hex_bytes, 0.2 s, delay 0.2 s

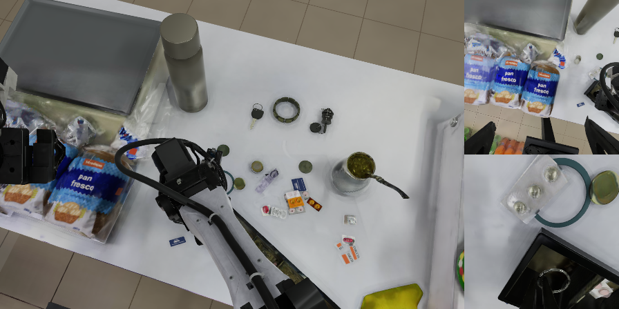R -59 747 167, 0 100 10, 98 2 -22, 5. L -282 473 193, 4 90 43, 100 -2 -5, 92. Camera 782, 0 93 37, 100 0 0

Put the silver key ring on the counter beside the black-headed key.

88D8187A37DC8227FAFFF800800800800800800000
